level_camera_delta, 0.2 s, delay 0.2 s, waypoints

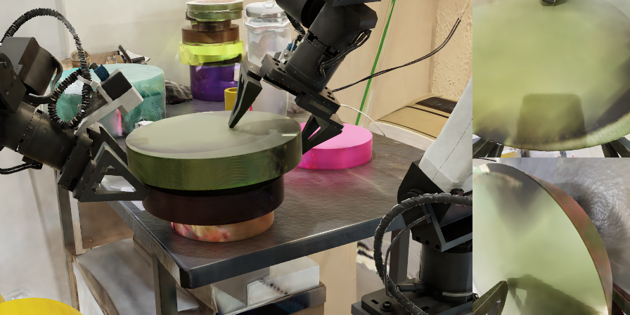R 33 241 810, -54 84 7, 84 52 18, 94. L -138 281 763, 82 53 19, 25 -4 -97, 94. Camera 350, -1 32 95, 100 3 0

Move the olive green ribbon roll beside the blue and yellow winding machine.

R478471500499492512500 L508451503510505493500
